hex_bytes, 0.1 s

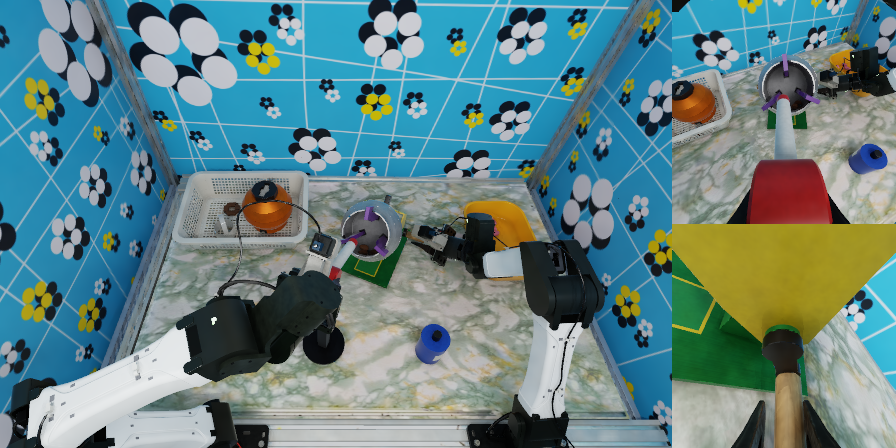R 242 835 619, -71 41 57, 36 -48 80, 28. L -6 560 325, 35 51 78, 91 0 -41, 38. Camera 876, 2 78 62, 100 -2 0

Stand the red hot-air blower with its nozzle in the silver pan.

800800800800800800B347C77F78178117CB828FFF
